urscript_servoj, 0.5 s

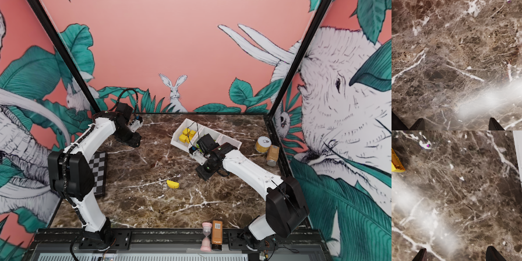R joints 35 86 66 -53 -6 -9, 252 -104 128, 16 25 -96, 71 -70 -6, 49. L joints -8 106 94 -65 0 14, 398 245 151, 22 -4 -98, -38 -92 -5, 54. Camera -118 -61 887, 63 -1 -77, 0 -100 1
servoj([0.6128, 1.5067, 1.1437, -0.9236, -0.1043, -0.1606]) # right
rq_move(118) # right
servoj([-0.1439, 1.8532, 1.6406, -1.1266, 0.0005, 0.2516]) # left
rq_move(106) # left

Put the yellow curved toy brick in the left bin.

servoj([0.7717, 1.6114, 1.1433, -0.7403, -0.1488, -0.2844]) # right
rq_move(121) # right
rq_move(104) # left
